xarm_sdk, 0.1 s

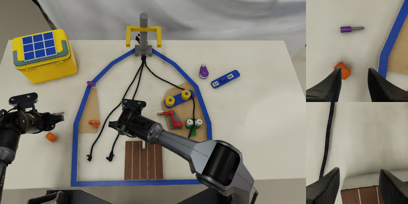R 250 45 96, 20 -2 -98, -18 -98 -1, 46. L 261 352 151, 35 7 -93, 21 -98 0, 30. Camera 9 14 857, 42 -5 -90, -2 -100 5
right.set_servo_cartesian([249.6, 45.1, 96.3, -179.3, -11.4, -10.3])
right.set_gripper_position(391)
left.set_servo_cartesian([261.4, 352.3, 150.9, 179.8, -21.2, 12.3])
left.set_gripper_position(257)

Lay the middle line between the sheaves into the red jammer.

right.set_servo_cartesian([224.4, 82.3, 97.8, -177.3, -13.4, -12.8])
right.set_gripper_position(397)
left.set_gripper_position(259)
